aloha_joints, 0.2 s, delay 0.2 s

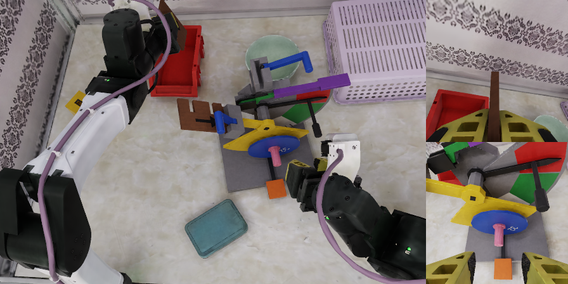R joints 59 66 44 -13 28 41, 244 -52 195, 77 37 -52, 22 -92 -32, 37. L joints -8 100 74 8 2 -19, 537 225 245, 93 -15 -33, -5 -95 31, 5. Camera -2 15 853, 40 14 -91, 6 -99 -13
[-0.148, 1.752, 1.291, 0.132, 0.033, -0.335, 0.06, 1.030, 1.158, 0.761, -0.229, 0.491, 0.722, 0.40]

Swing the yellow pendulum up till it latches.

[-0.107, 1.891, 1.225, 0.467, 0.116, -0.479, 0.00, 1.116, 1.321, 0.677, 0.074, 0.704, 0.621, 0.41]
